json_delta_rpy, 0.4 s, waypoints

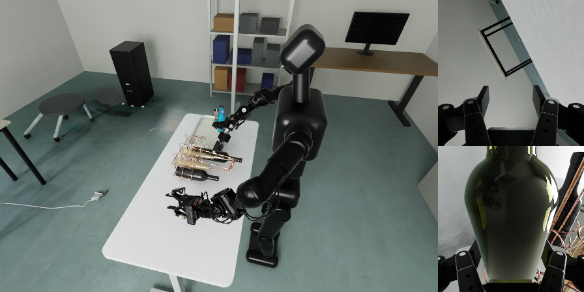R 421 -64 42, 32 68 -66, 0 69 72, 71. L 504 382 136, 95 -9 -30, -23 47 -86, 57. Camera 101 954 1020, 21 -74 -64, -96 -27 0

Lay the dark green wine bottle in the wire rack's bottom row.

{"right": {"position": {"x": 20.3, "y": 1.5, "z": -2.0}, "rotation": {"roll": 0.5, "pitch": 0.0, "yaw": 0.2}, "grip": 0.34}, "left": {"position": {"x": -0.5, "y": 0.6, "z": -0.3}, "rotation": {"roll": 0.0, "pitch": -0.1, "yaw": -0.1}}}
